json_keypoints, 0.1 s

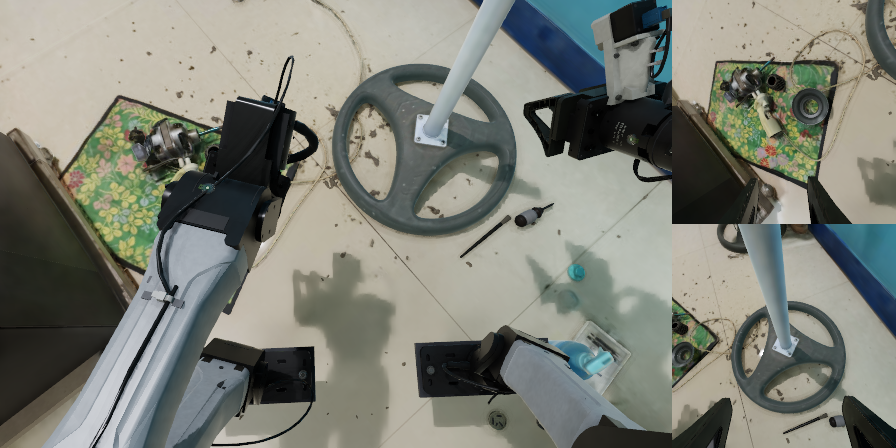R 323 -242 408, 69 26 -67, 27 -96 -9, 80. L 270 176 317, 49 27 -83, -21 -89 -41, 37. Camera 52 53 846, 27 -2 -96, -4 -100 1
{"right": {"points": [239.9, -272.6, 488.9, 309.6, -193.9, 412.4, 336.7, -289.9, 403.8]}, "left": {"points": [211.7, 144.0, 416.2, 264.5, 150.8, 305.0, 276.4, 201.1, 328.1]}}

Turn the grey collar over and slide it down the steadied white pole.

{"right": {"points": [242.2, -277.3, 473.9, 310.4, -188.7, 407.7, 347.1, -280.9, 397.2]}, "left": {"points": [209.0, 133.6, 388.0, 263.6, 153.3, 279.3, 274.8, 200.1, 307.8]}}
